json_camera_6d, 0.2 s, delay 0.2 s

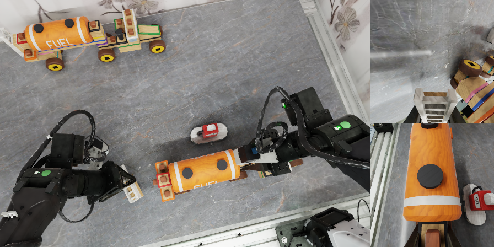R 141 90 630, -69 35 64, -21 -94 28, 31. L -149 152 677, 58 17 80, 73 -54 -41, 31. Camera 759, 0 -27 -96
{"right": {"position": [0.141, 0.090, 0.630], "rotation": [-0.697, -0.060, -0.715, -0.210, -0.936, 0.283], "gripper": 0.031}, "left": {"position": [-0.149, 0.152, 0.677], "rotation": [-0.360, -0.822, 0.440, 0.733, -0.541, -0.411], "gripper": 0.031}}

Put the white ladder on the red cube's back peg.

{"right": {"position": [0.141, 0.090, 0.630], "rotation": [-0.695, -0.060, -0.716, -0.211, -0.936, 0.283], "gripper": 0.000}, "left": {"position": [-0.141, 0.145, 0.661], "rotation": [-0.093, -0.979, 0.180, 0.704, -0.193, -0.684], "gripper": 0.000}}
